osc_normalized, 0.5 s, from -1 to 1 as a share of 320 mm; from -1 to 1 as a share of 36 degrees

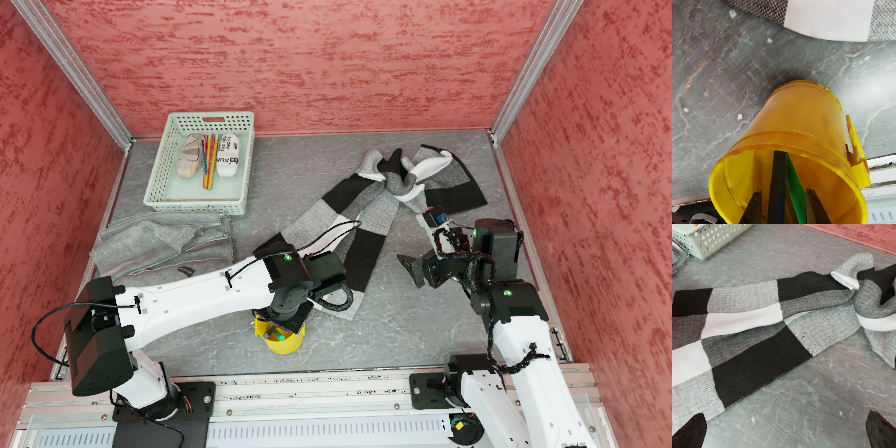R 253 -227 192, 67 46 -58, 57 -82 0, 93. L 140 62 126, 8 19 -98, -47 -86 -20, 26. Camera -83 -43 868, 51 -2 -86, -4 -100 0

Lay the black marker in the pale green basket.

[0.000, 0.000, 0.000, -0.003, -0.003, -0.002, -0.97, 0.002, 0.017, -0.093, -0.006, -0.004, 0.001, 0.47]
